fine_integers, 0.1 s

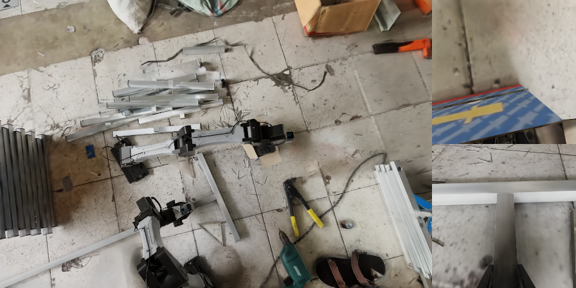R 120 -19 32, 81 -15 -56, -18 -98 0, 25. L 541 17 56, 33 -27 -91, -44 -89 10, 17. Camera 229 -34 1169, 11 16 -98, 84 -54 0
12028,-1853,3206,26959,-2444,14217,2472,54076,1671,5639,28214,-6317,5738,1661

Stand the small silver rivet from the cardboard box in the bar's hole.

11872,-1967,2728,27024,-2525,13850,0,53399,1641,5283,28185,-6659,5271,1580
